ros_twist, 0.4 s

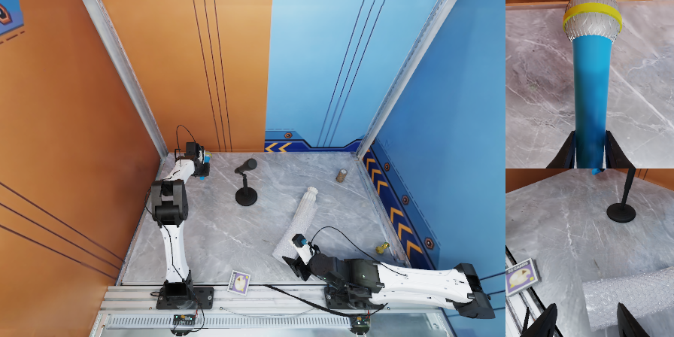R 118 -75 156, 58 60 -55, 72 -70 -1, 60. L 559 317 70, 51 -4 -86, -5 -100 2, 26. Camera -133 58 909, 65 0 -76, 0 -100 0

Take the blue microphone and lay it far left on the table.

right_twist: {linear: {x: 0.001, y: -0.001, z: 0.000}, angular: {x: 0.00, y: 0.00, z: -0.01}}
right_gripper: {position: 0.060}
left_twist: {linear: {x: -0.009, y: -0.008, z: -0.078}, angular: {x: -0.01, y: 0.05, z: -0.02}}
left_gripper: {position: 0.000}
